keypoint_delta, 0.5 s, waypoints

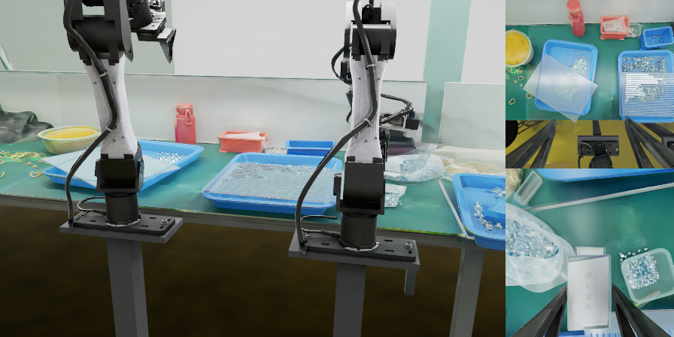R 318 349 1140, 37 93 -9, -34 5 -94, 58. L -243 94 1163, 10 88 46, 97 1 -23, 92. Camera 418, 0 30 95, 100 0 0

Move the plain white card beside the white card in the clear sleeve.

R502554506501502476502494492 L500500500500499500500499500
